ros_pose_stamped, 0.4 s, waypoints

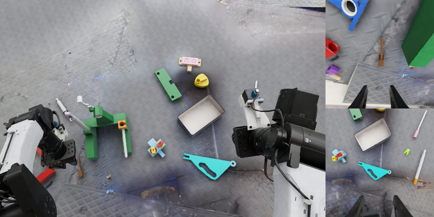R 237 -304 310, 31 -3 -95, -16 -99 -2, 44. L 349 216 93, -33 0 -94, 1 -100 0, 35. Camera 165 -64 875, 34 -10 -93, -29 -96 0
right_pose: {position: {x: 0.2374, y: -0.3038, z: 0.3096}, orientation: {x: 0.984, y: -0.078, z: 0.160, w: 0.003}}
right_gripper: {position: 0.0441}
left_pose: {position: {x: 0.3495, y: 0.2156, z: 0.0930}, orientation: {x: 0.986, y: 0.006, z: -0.166, w: 0.001}}
left_gripper: {position: 0.0349}

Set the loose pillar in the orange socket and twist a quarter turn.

right_pose: {position: {x: 0.2054, y: -0.4042, z: 0.1894}, orientation: {x: 0.988, y: -0.128, z: 0.082, w: -0.002}}
right_gripper: {position: 0.0433}
left_pose: {position: {x: 0.3758, y: 0.1575, z: 0.2419}, orientation: {x: 0.995, y: 0.061, z: -0.021, w: 0.081}}
left_gripper: {position: 0.0360}
